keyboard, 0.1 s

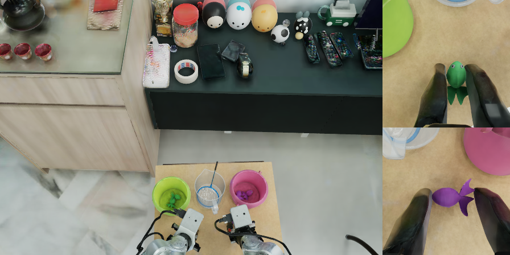R 115 1074 236, -17 75 64, 96 -1 27, 37. L -21 1072 213, 24 84 49, 89 2 -46, 16. Camera 1295, -2 89 46, 100 2 0

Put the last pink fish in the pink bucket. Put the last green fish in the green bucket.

R> r15 w2 x6 L> a4 r15 w5 x6
